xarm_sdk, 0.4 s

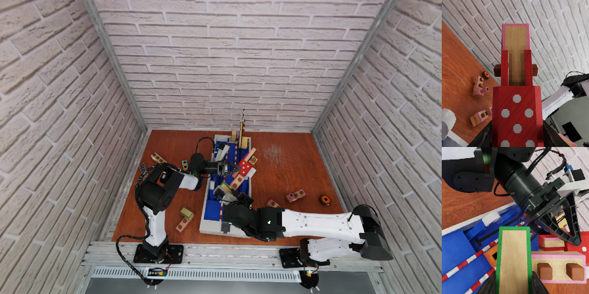R 186 11 218, 82 33 -48, 57 -60 56, 31. L 312 -26 209, -4 -100 9, -53 9 84, 46. Camera -118 50 890, 63 1 -78, 2 -100 1
right.set_servo_cartesian([185.8, 11.0, 218.0, 130.5, -42.9, 81.8])
right.set_gripper_position(285)
left.set_servo_cartesian([311.8, -25.9, 208.9, 84.2, -32.0, 0.7])
left.set_gripper_position(428)

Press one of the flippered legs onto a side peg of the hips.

right.set_servo_cartesian([183.6, 14.2, 216.6, 131.9, -44.6, 81.7])
right.set_gripper_position(0)
left.set_servo_cartesian([308.2, -25.8, 201.3, 86.5, -27.9, -1.4])
left.set_gripper_position(1)
